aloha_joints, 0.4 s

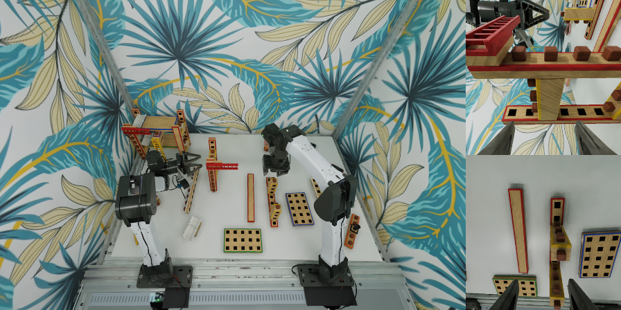R joints 27 118 120 -88 -2 29, 360 -117 175, 3 6 -100, -2 -100 -6, 53. L joints 9 113 54 60 84 90, 416 201 182, 26 -96 0, 0 0 -100, 64. Camera -114 65 896, 62 -2 -78, -1 -100 2
[0.152, 1.973, 0.943, 1.046, 1.460, 1.565, 0.69, 0.477, 2.062, 2.098, -1.537, -0.026, 0.500, 0.57]

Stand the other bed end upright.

[0.152, 1.972, 0.940, 1.054, 1.464, 1.565, 0.70, 0.611, 2.281, 2.205, -1.445, 0.011, 0.664, 0.57]
